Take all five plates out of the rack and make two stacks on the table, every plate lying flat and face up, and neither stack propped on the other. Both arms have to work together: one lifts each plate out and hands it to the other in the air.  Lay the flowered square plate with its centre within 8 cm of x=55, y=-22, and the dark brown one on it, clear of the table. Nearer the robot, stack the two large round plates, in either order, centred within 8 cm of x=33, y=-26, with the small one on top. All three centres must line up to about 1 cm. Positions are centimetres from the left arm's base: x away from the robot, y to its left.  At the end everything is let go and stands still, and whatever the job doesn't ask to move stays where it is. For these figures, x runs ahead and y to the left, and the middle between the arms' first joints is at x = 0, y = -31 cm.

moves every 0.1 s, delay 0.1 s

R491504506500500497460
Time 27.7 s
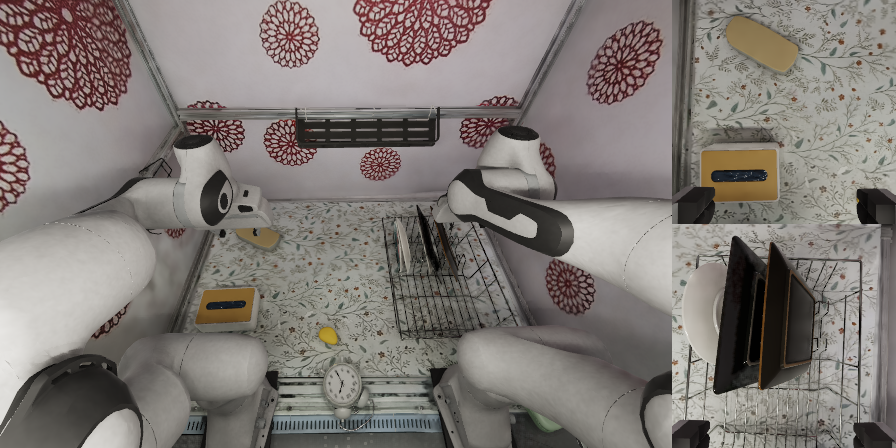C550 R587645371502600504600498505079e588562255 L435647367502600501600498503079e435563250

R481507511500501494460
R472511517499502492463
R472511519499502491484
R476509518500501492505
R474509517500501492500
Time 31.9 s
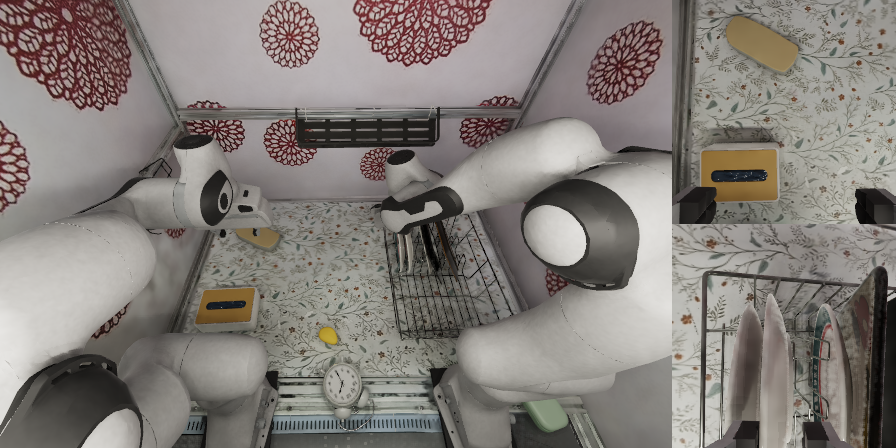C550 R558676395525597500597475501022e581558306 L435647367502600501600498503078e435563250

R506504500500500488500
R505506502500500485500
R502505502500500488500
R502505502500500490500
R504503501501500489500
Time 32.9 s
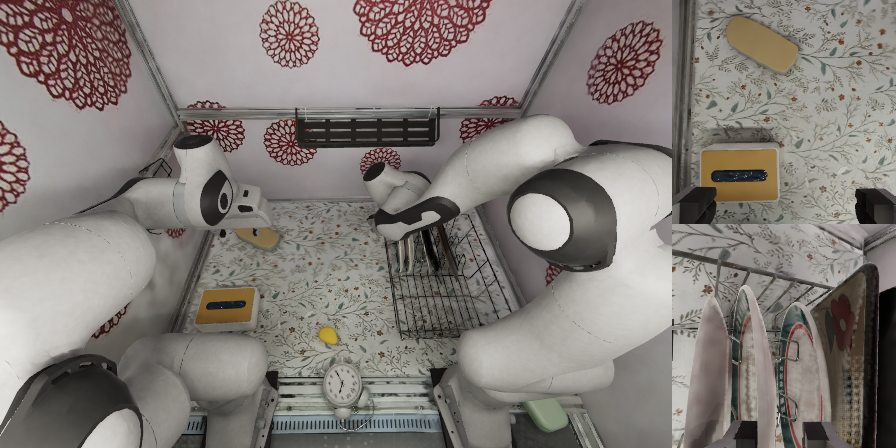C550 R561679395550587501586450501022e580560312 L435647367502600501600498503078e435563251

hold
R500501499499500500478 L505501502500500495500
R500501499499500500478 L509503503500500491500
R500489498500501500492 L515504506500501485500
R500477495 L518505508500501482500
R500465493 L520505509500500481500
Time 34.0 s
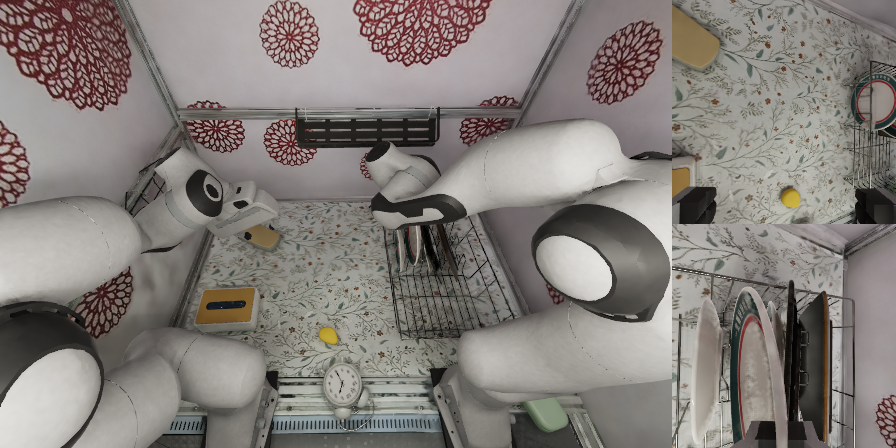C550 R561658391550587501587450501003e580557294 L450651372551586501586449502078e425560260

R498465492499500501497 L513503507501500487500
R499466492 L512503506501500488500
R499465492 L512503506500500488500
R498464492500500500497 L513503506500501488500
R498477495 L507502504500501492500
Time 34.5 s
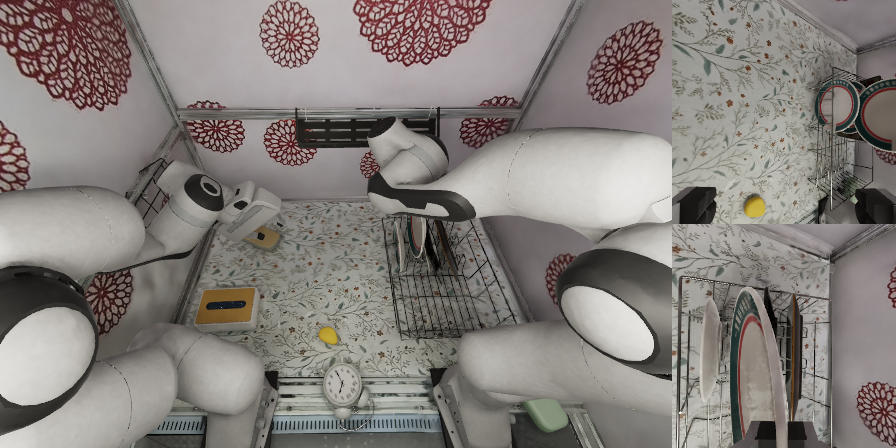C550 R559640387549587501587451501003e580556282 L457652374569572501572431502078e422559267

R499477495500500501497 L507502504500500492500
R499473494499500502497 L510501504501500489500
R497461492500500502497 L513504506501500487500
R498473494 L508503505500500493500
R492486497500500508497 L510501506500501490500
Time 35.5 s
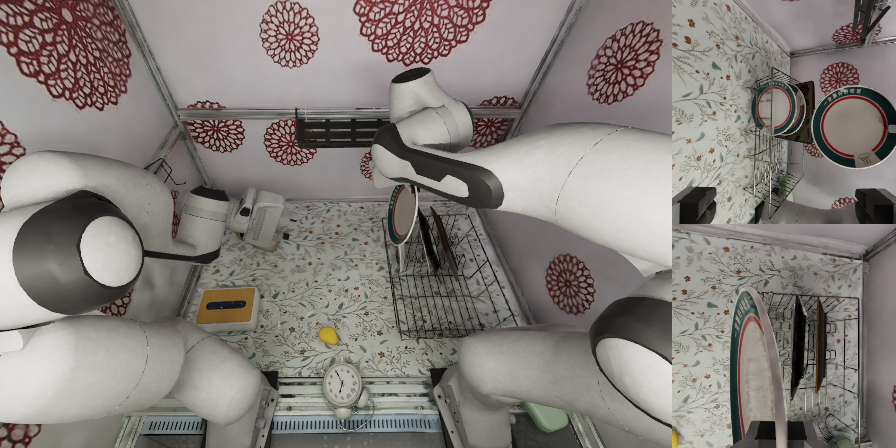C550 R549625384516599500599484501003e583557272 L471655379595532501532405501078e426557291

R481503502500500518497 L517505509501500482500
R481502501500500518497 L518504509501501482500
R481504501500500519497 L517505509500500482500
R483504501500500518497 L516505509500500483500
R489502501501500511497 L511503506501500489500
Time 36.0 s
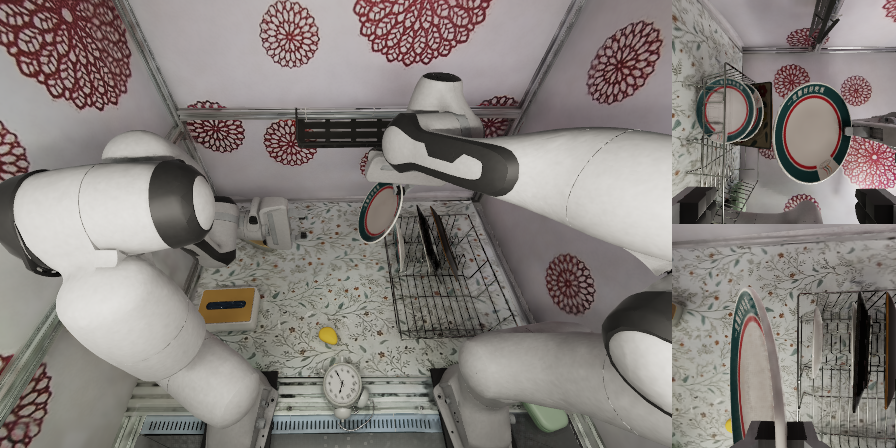C550 R539627385483599499599517500003e586557272 L480657383600499500499400501078e437560311

R491501501501500508497 L508502505501500491500
R490500501500500509497 L507500505500500491500
R491501501500500510497 L508503504500500491500
R493501502500500508497 L508504505500500493500
R494500501500500505497 L504500503500500495500
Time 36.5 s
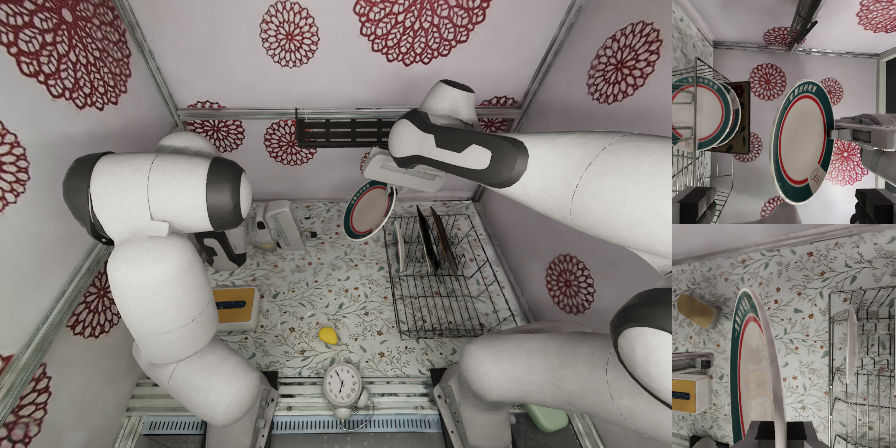C550 R535628385468595500595532500003e588557273 L484658384599484500484401501078e444566323

R494500501500500504497 L503500503501500495500
R494500501500500506497 L505502503501500494500
R492501501500500507497 L507503504500500493500
R495500501500500505497 L505503503500500495500
R497499501 L501500502
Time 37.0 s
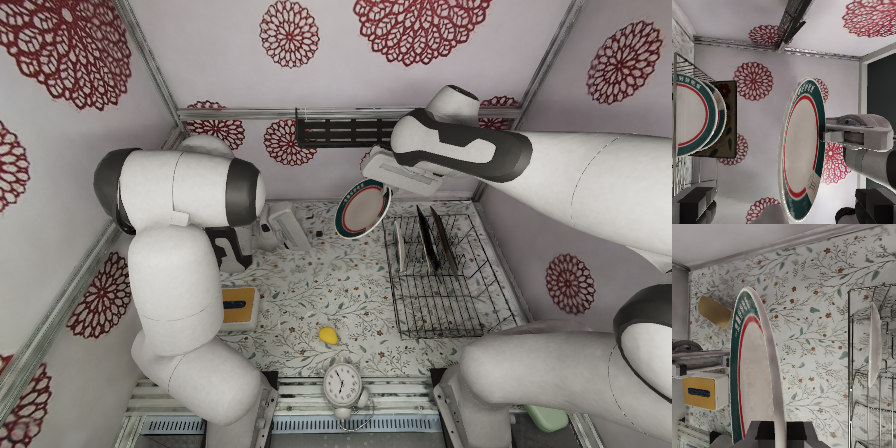C550 R532629385460592500592540500003e589557273 L487658385597474500474403500078e446569328

R499498501
hold
hold
hold
hold
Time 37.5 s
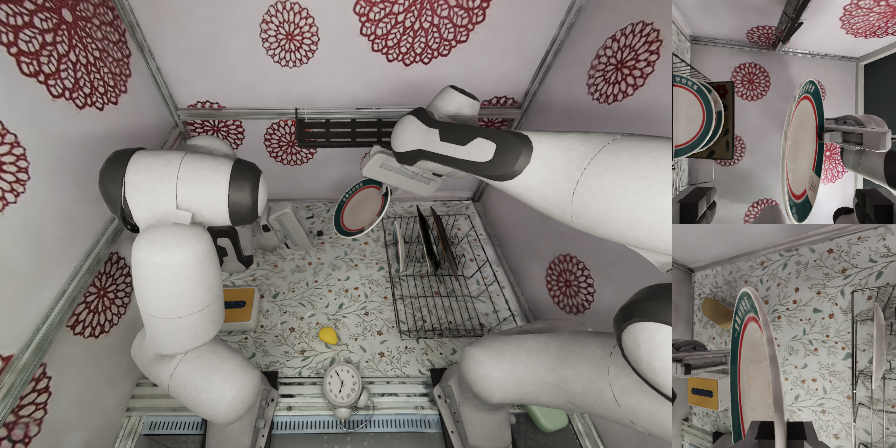C550 R532628385459591500591541500003e589557273 L487658386597474500474403500078e447569328

hold
L512498500500499500460
L523495499501499501460
L520496499500499501463
L516496500500499500484
L513498501500499500506
L518497500
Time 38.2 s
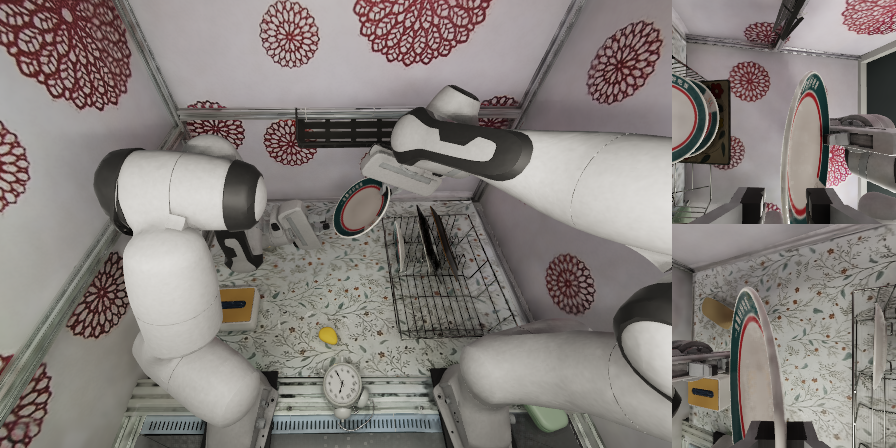C550 R532628385459591500591541500003e589557274 L495656385597474500474403499024e448568325

L514497500
L508497501
L507499500
L509499500
L509499500
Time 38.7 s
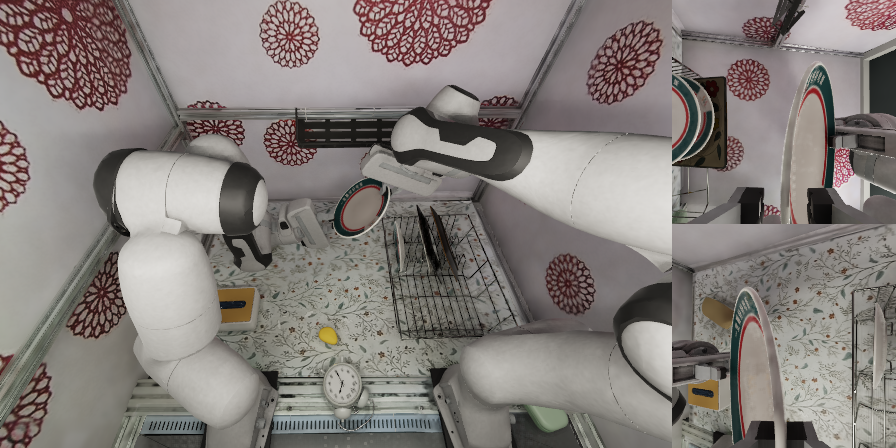C550 R532628385459591500591541500003e589557274 L501655385597475500475403499024e448567323

L508498501
L507498501
L506499500
L503500500
hold
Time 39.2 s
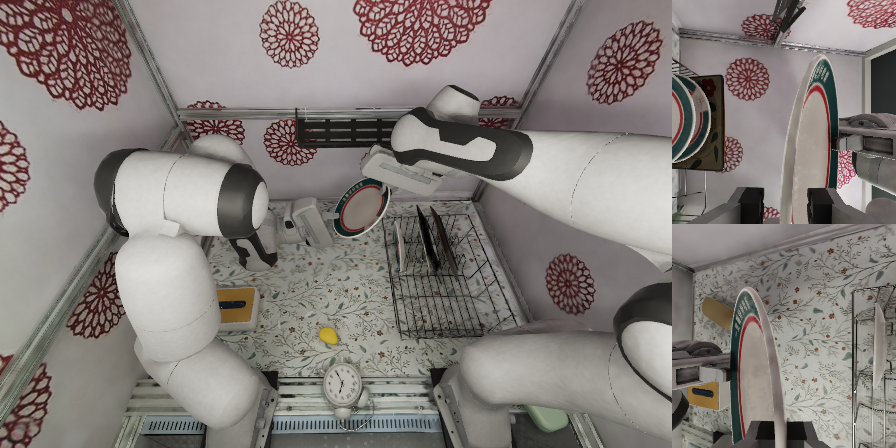C550 R532628385459591500591541500003e589557274 L504654385597475500475403499024e449566322

hold
hold
L501500500500499500476
L501500500500499500476
L501500500500500500489
hold
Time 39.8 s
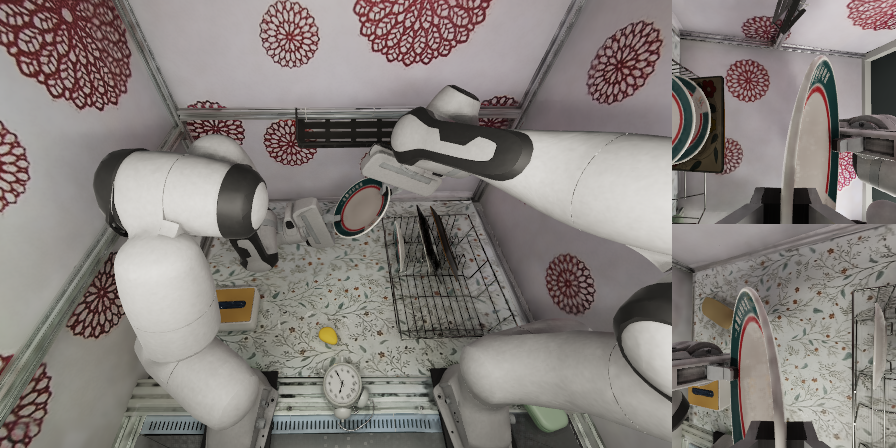C550 R532628385459591500591541500003e589557274 L504654385597475501475403499004e449566322

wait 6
R500501500500500500521
R500500500500500500521
R500500500500500500519
L498499501
R501502500 L498498501
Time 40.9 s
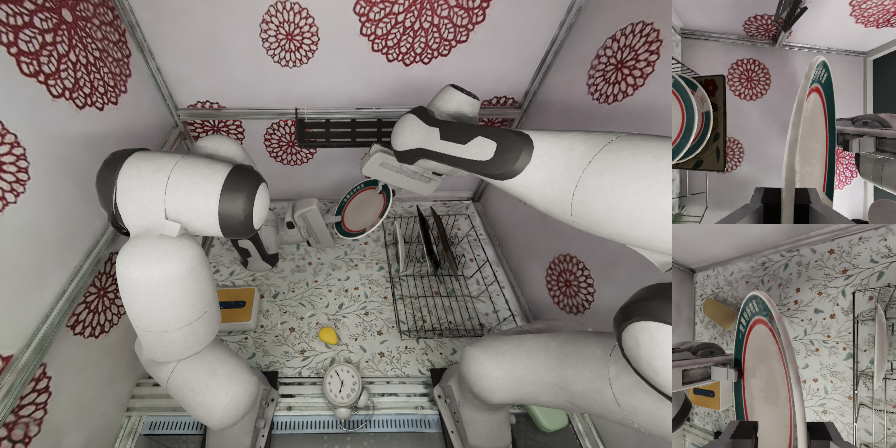C550 R532628385459591500591541500025e589557274 L504654385597475500475403499004e449566322

hold
hold
R506489500
R511478500
R517479500500500494500 L491509499
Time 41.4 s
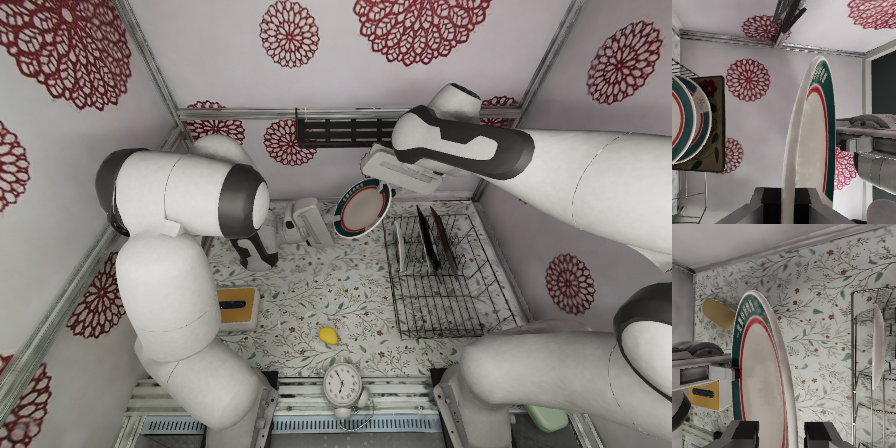C550 R534624386459591500591541500025e588557273 L504654386597475501475403499004e449567323

R519491501500501488500 L482519499
R515512503499501484500 L477529496500500506496
R513521504499501484500 L480531494500500511496
R508517504499500489500 L490517495501500509496
R508516504500500489500 L494514493500500511496
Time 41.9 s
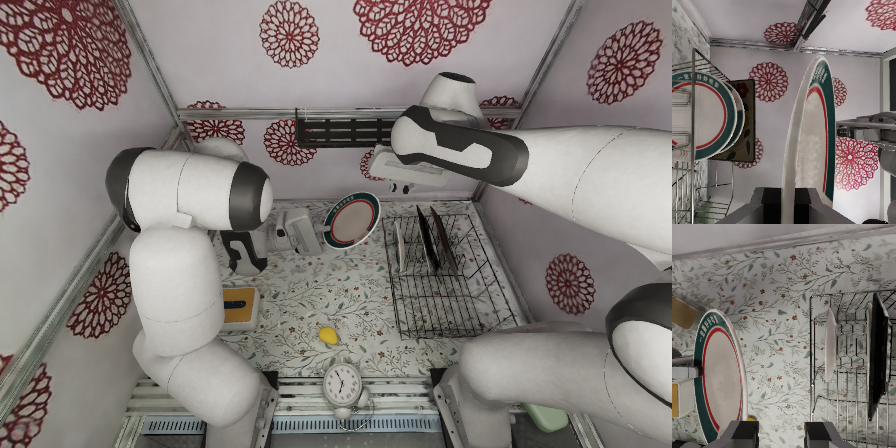C550 R541628387482598499598518500025e586557274 L495666384599485501485401499004e449568326

R512519503500501485500 L495521490500501516496
R514526504500501481500 L493525487500500520496
R513527505500501481500 L492523487500500518496
R514525505501501482500 L492524488499500519496
R513525505500500482500 L493523489499500519496
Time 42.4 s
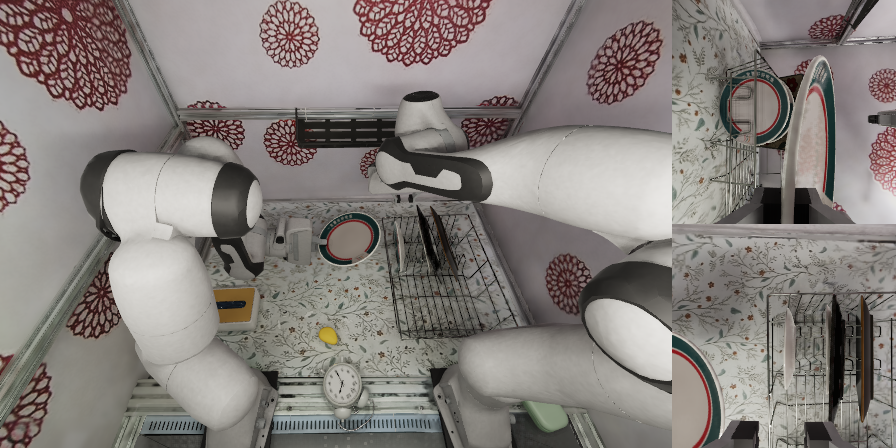C550 R548640388513599499599487499025e583556281 L491678378598518501518402500004e447564319

R513524505500500482500 L493523489500500519496
R513524505500501482500 L493524487500500519496
R513524505500501482500 L492525488500500519496
R512522505500501483500 L494522490500500517496
R508514504500501489500 L496513494500500511496
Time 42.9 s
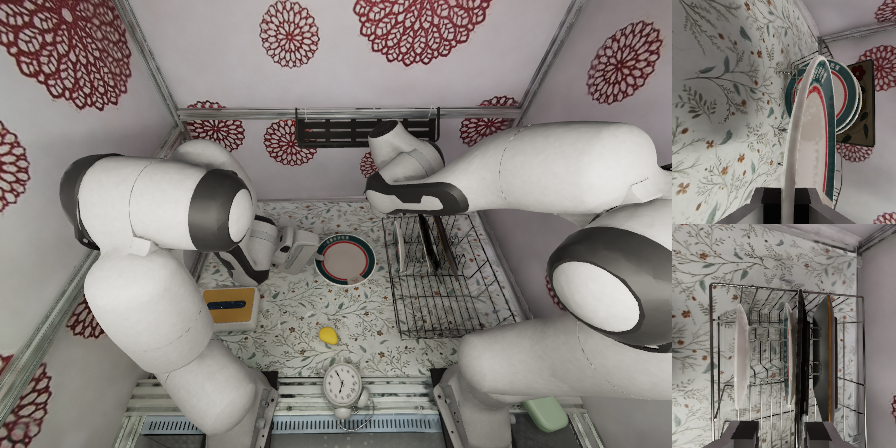C550 R555653390544590498590456498025e580556292 L487691372587550501550413500004e446562313

R506510504500500491500 L497510495500500509496
R507508502500500491500 L496511495500500509496
R506512502500501491500 L496512493500501510496
R505511503500501493500 L498509495500500507496
R504505503500500495500 L498505498500500505496
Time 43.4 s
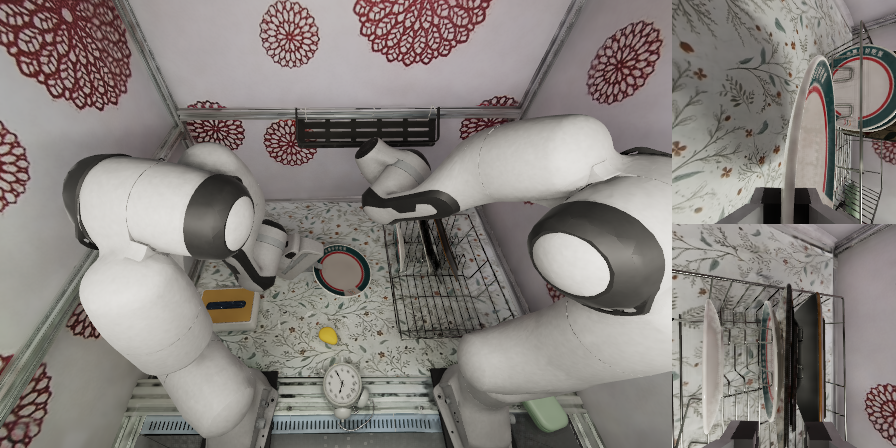C550 R559659392557582498582443498025e579557300 L486697369578563500563422500004e448561312

R502503501500500496500 L498505498500500504496
R503504501500500496500 L498506498500500505496
R504506501500500495500 L498506497500500505496
R503507502500500495500 L498507497500500505496
R502505501500501495500 L498506498500500505496
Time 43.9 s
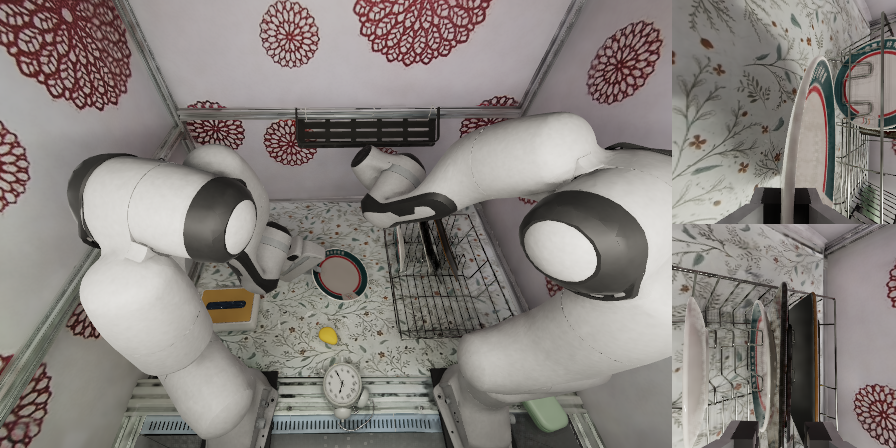C550 R560662392563578498578437498025e578558304 L484699368573568500568427500004e449561311

L499504499500500503496
hold
hold
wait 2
R507508499501500501500 L500511501
R514517498 L501522501
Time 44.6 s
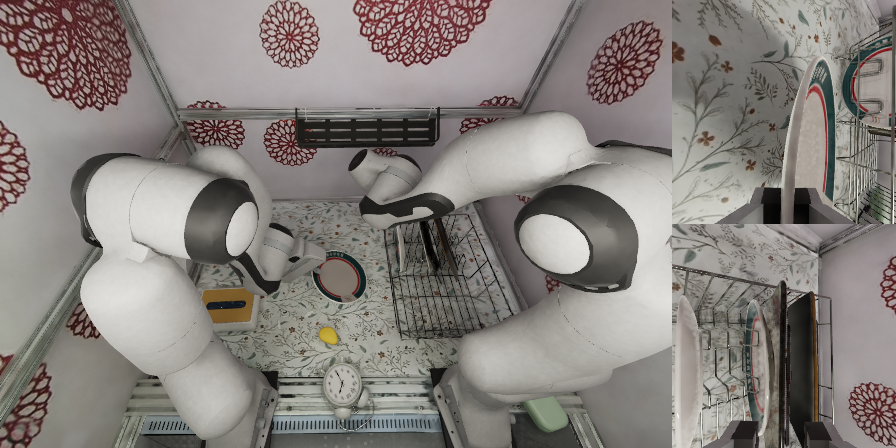C550 R561663392564576497576435497025e578559306 L484701368571570500570429501004e451562313

R518521498500499502500 L502524500
R514517499 L502516501
R508511501 L500509502
R507510501 L498510501
R509507501 L499509500
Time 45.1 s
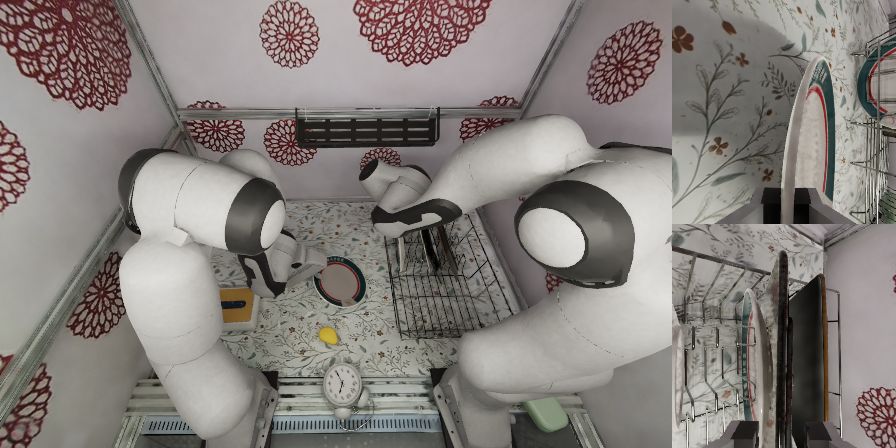C550 R567671391563577498577437498025e579559307 L484710368571570500570429501004e457566319

R511503500 L501503500
R511499500
R509497500
R508497500
R505499500
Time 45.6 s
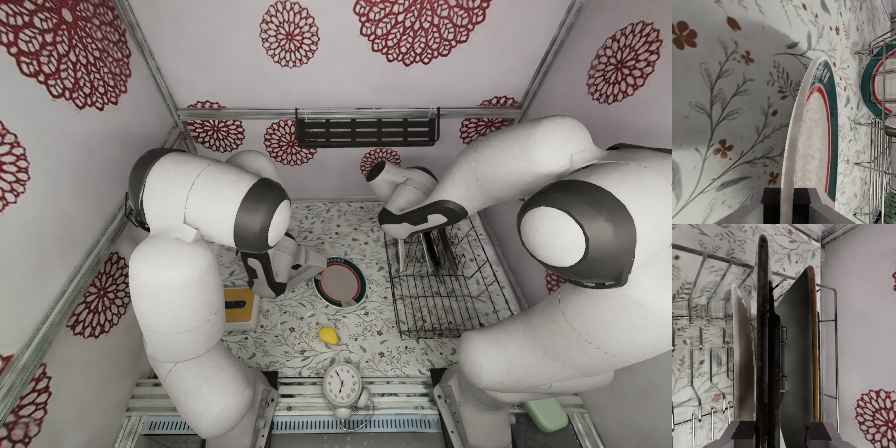C550 R572671391563577498577437498025e580558306 L484711368571570500570429500004e458568321

R504502500
R504505500
R506507500
R505506501
R502503501
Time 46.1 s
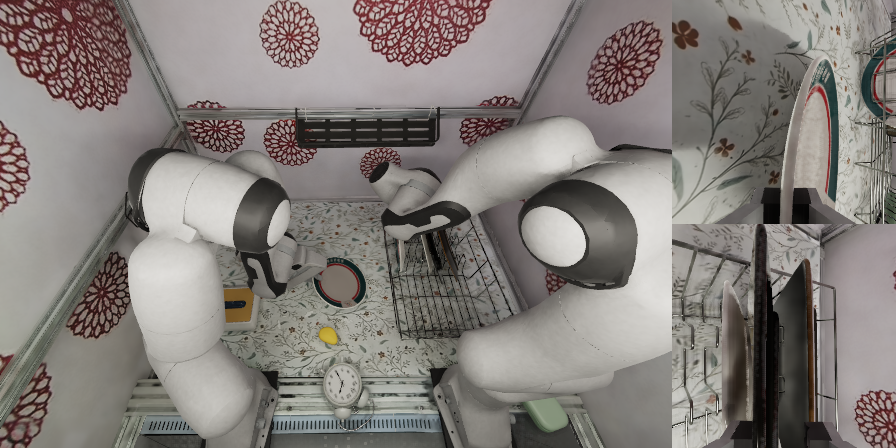C550 R574672391563577498577437498025e580558306 L484711368571570500570429500004e458568321

hold
hold
hold
R500500501500500500476 L499500500500500500540
R500500501500500500476 L499500500500500500540
R497489498500500500492 L499501500500500500540
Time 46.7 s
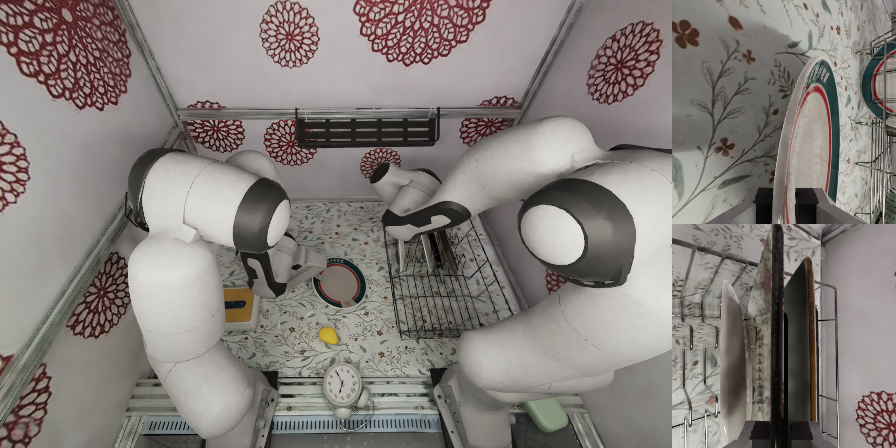C550 R574672391563577498577437498004e580558304 L484711368571570500570429501032e458568321

R492479495 L499501500500500500540
R488467492 L499501500500500500529
R488463490500500498500 L499501500500500500517
R488465491 L499501501
R486467491
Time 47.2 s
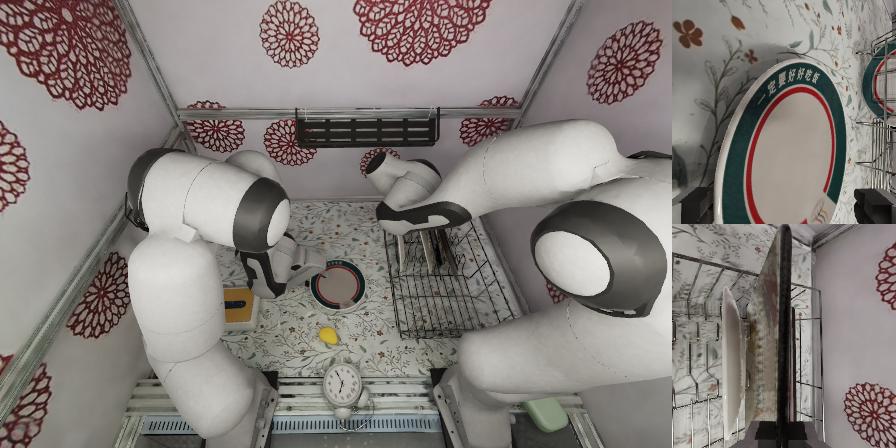C550 R570659388564577499577436498004e580557296 L484711368571570500570429501077e457567321

R488474494 L499501501
R488473493499500499497 L494495500
R490471492 L488489500
R486464492 L484484500
R490475493 L489489499
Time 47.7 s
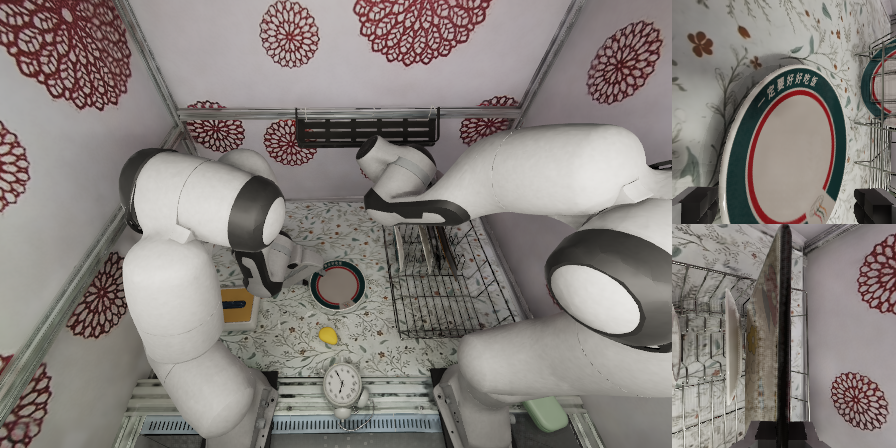C550 R563644385564576498576436498004e579556289 L480708368571570501570429500077e454566319

R488470491499500498497 L491484504500500497500
R484461490 L490475510500500493500
R475447491500500503497 L492465521500500485500
R474449493500500508497 L498466526500500481500
R484476503499500512497 L505474527499501482500
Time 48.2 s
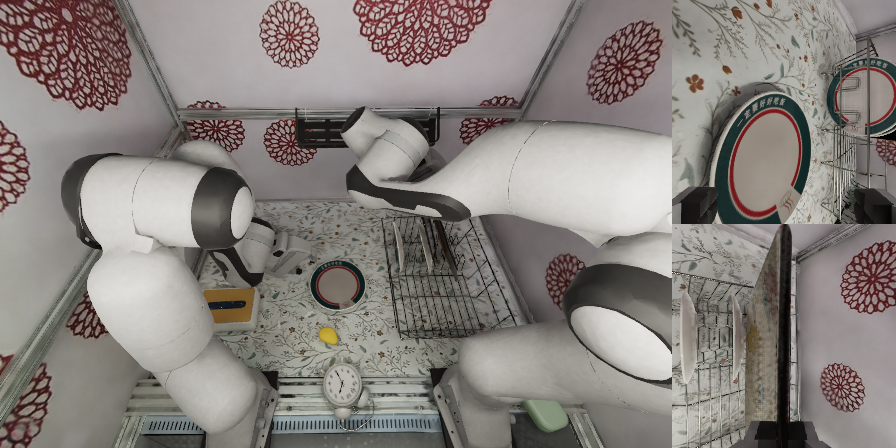C550 R553625381561579499579439498004e579556283 L477694376584554502554416500077e446563316

R491495510499500514497 L506477525499501484500
R497504510500500511497 L503482517499501488500
R495501509500500511497 L501481517500500488500
R491499508500499514497 L504478520500500486500
R494499508500499513497 L504482519500500488500
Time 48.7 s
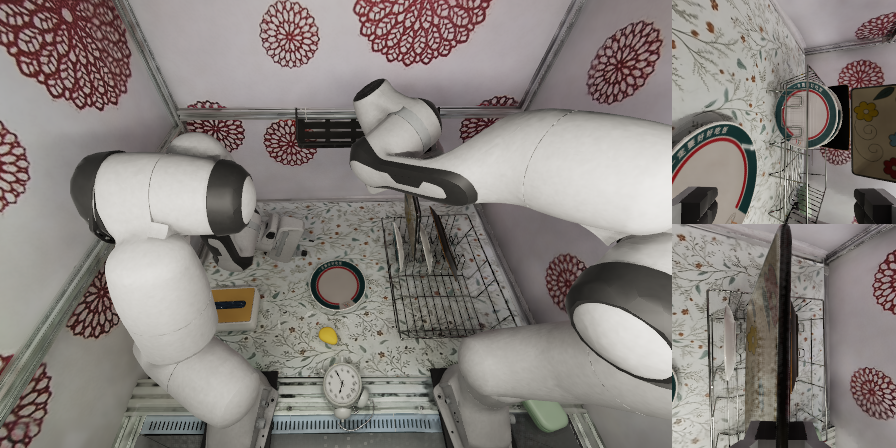C550 R548625387540591498591460498004e581556282 L480682387595530501530405500077e445566322

R497500508500499512497 L502484519499500488500
R492502508500499514497 L505478520499500485500
R493500508501500512497 L503481519500500488500
R495500507500500511497 L502483520500500489500
R492500509500499514497 L505478521500500485500
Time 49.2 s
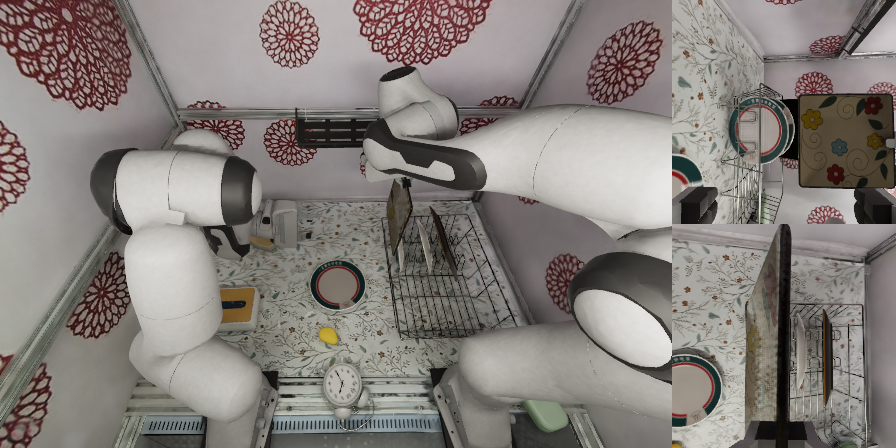C550 R546626391521598499598479498004e582556283 L481672396600509500509400500077e445570329

R493500509500499513497 L503481519500500487500
R495501509500499512497 L502484519499500488500
R491501509500499515497 L505478521499500485500
R492499509501500513497 L503481520500500488500
R494500510500500513497 L501487517500500491500
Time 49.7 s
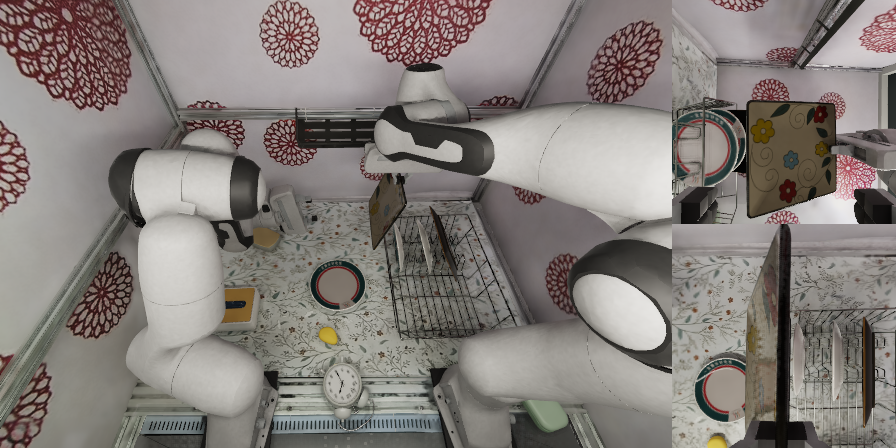C550 R543627397496600499600504498004e584556285 L483661407599483500483401500077e444574336

R489501511500499516497 L503484514500500489500
R489501515501499520497 L502488511500500493500
R492501515501499520497 L501499506
R489500513501499520497
R489500512500499518497
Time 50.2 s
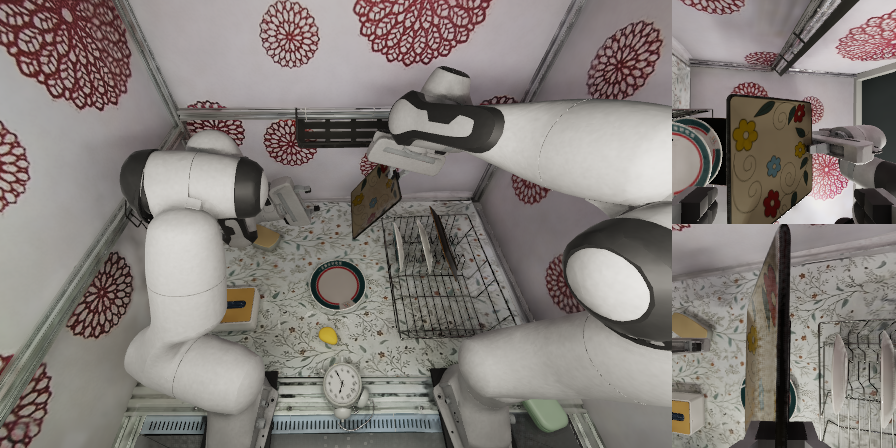C550 R539629403465594499594535499004e585556289 L483656411597474500474403500077e444577339

R493499509500500511497
R494498507500500510497
R492496506501500511497
R493497507501499511496
R495499508501499509496
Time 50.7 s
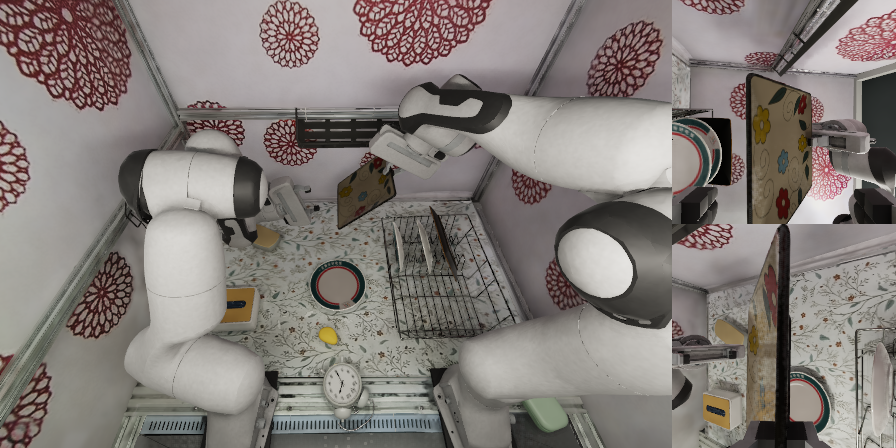C550 R536630407448585499585552500004e585556294 L483656411597475500475403500077e444577339

R494497507500500509496
R494496507500500509496
R495497505501499508496
R495497503501499505496
R497496500
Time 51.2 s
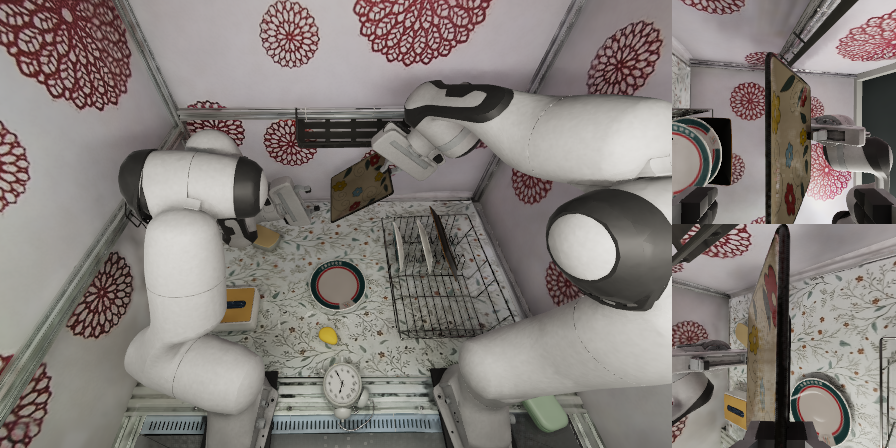C550 R535631410438579500579562501004e585556297 L483656410597475500475403500077e444577339

R498495500
R499495500
R499495500
R498496499
R498497499
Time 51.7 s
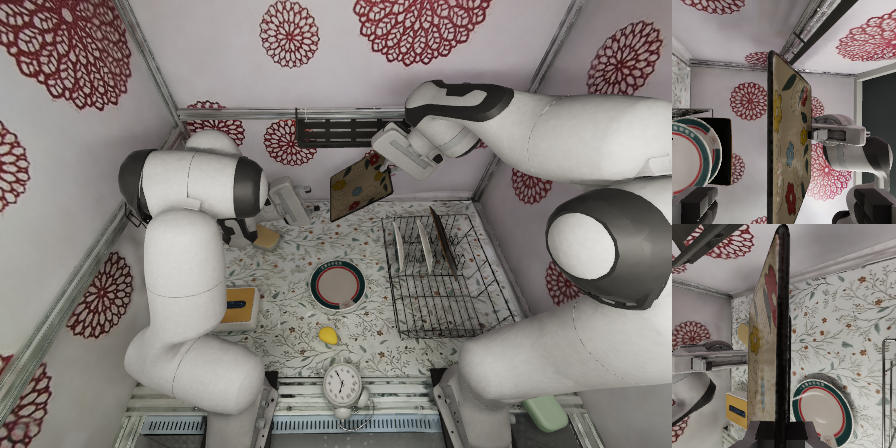C550 R534630410438578500578562501004e585556297 L483656410597475500475403500077e444577339

hold
hold
hold
L512501500500500498460
L524502501500500497460
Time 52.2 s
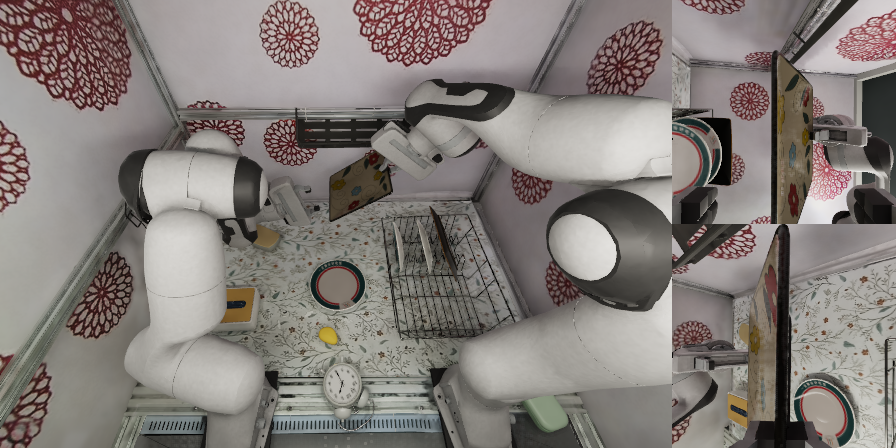C550 R534630410438578500578562501004e585556297 L484656410597474500474403500062e444577339

L521502501500500497465
L516501502500499499486
L511497502500499499507
L517496501
L514498501
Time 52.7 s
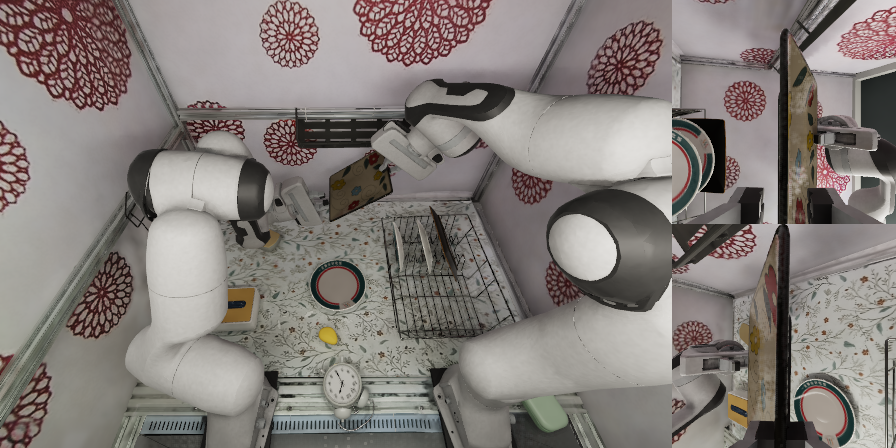C550 R534630410437578500578563501004e585556297 L495656410596471500471404500024e447577338

L508498501
L506497501
L508497501
L508498501
L507498501
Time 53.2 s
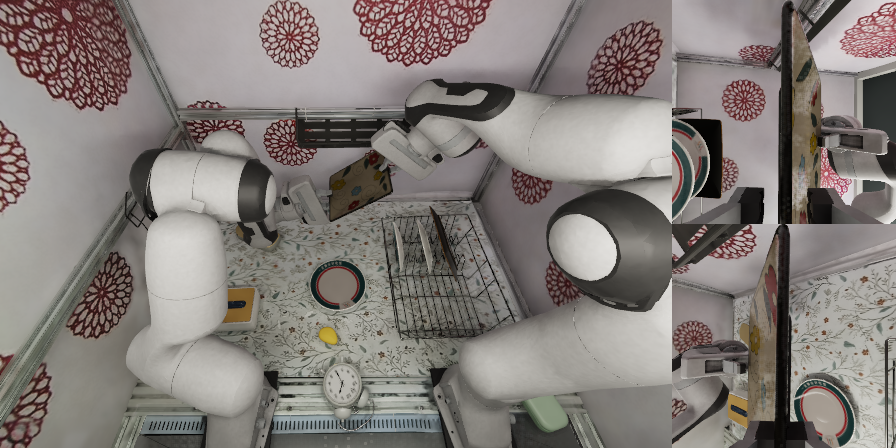C550 R534630410437578500578563501004e585556297 L499655411596471501471404500024e448576337

L507498501
L506498500
L503499500
hold
hold
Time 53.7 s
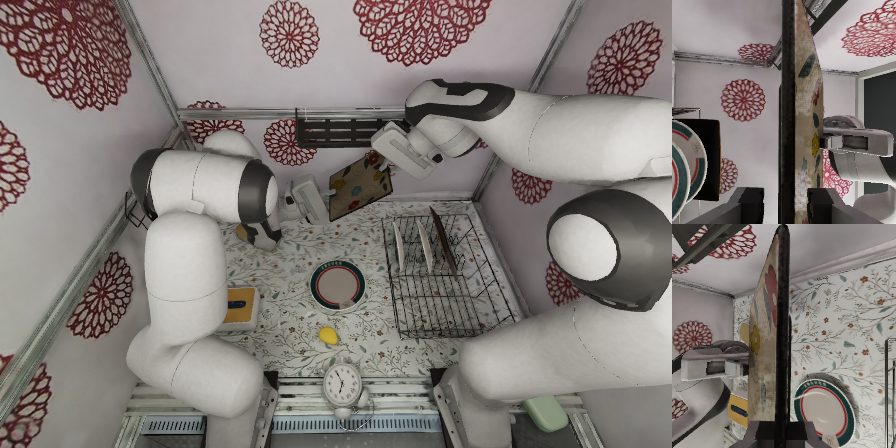C550 R534630410437578500578563501004e585556297 L501654411596471501471404500024e449576337

hold
L500500501500500500476
L500500500500500500476
L500500500500500500489
hold
hold
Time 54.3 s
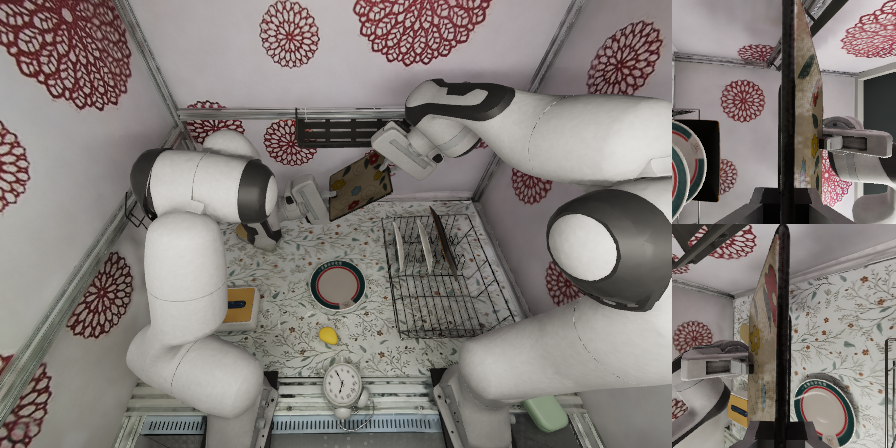C550 R534630410437578500578563501004e585556297 L501654411596471501471404500004e448576337

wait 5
R500500500500500500528
R500500500500500500528
R501500500500500500524
R501503500 L500497501
R501503500 L500497501
R500502500 L501498501
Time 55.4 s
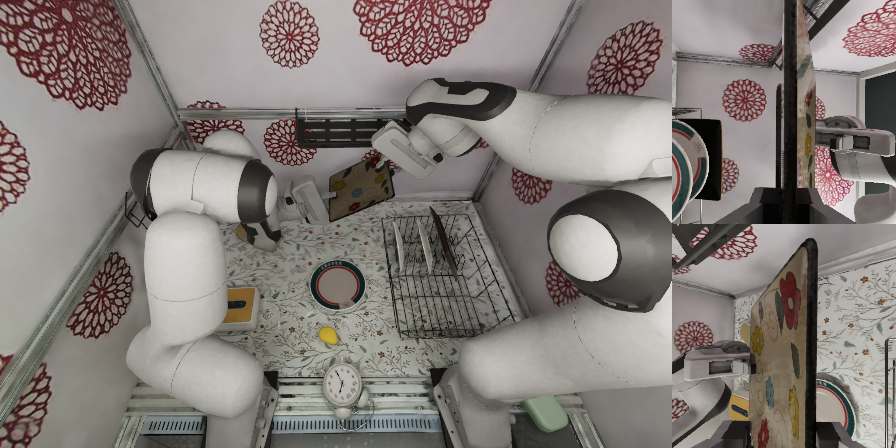C550 R534629410437578500578563501031e586556297 L501654411596472501472404500005e448576337

L501498501
hold
hold
R509490501
R517479500
R526482496499500494500 L491509500
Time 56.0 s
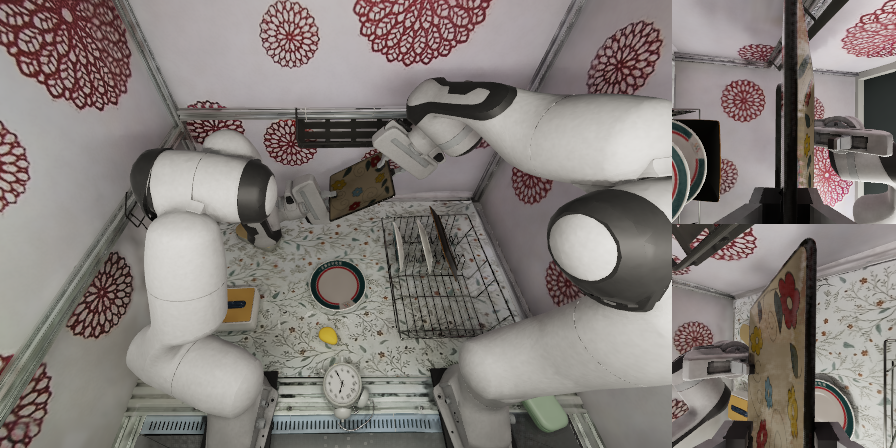C550 R537626411437578500578563501031e586556296 L501654411596471501471404500005e448577338

R527494492499500487500 L483518500
R520513492499500482500 L477527502500501505495
R516520491500501481500 L479529505500501510495
R516523491500501480500 L489522508501501516495
R517522490500501480500 L496519508500501518495
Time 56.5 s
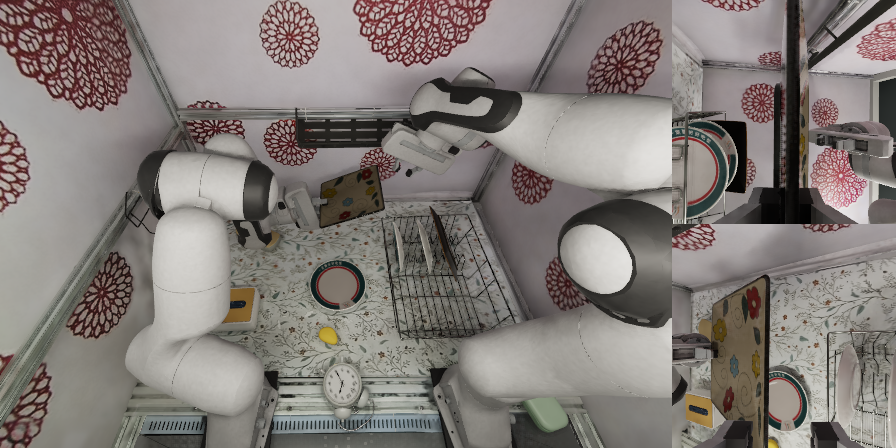C550 R548631407463593499593537501031e586556292 L492666413599484501484401500006e448579341

R517520491500500481500 L498517508500501518494
R517521491501500481500 L496517509500500518494
R517522490501501480500 L494519509500500518494
R517521490500501480500 L495518509500500518494
R517521491500500480500 L496517508500501518494
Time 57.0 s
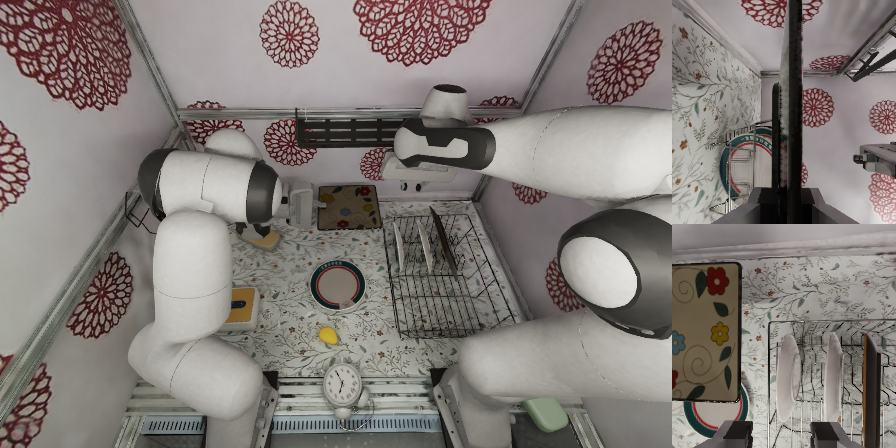C550 R556643402498600499600502501031e584556291 L491676418598518501518402501007e451578338

R518521493500500481500 L495518509500501518494
R517522492500501480500 L494518509500500518494
R517521492501501480500 L494518509500500518494
R517520492501501480500 L494518509500501518494
R516519492500501482500 L495517509500501517494
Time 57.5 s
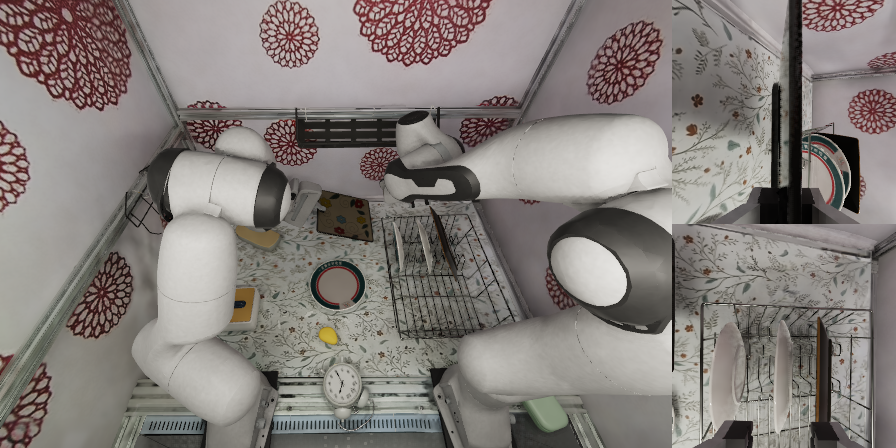C550 R564654397533594500594467500031e583556293 L488686422587549500549413501007e455578337

R511512496500500489500 L496511507500500511494
R508509498500500491500 L497507503500500507494
R510507497500501490500 L496504502500501505494
R510511495500501489500 L495505504500500506494
R507509497501500492500 L498504504500500505494
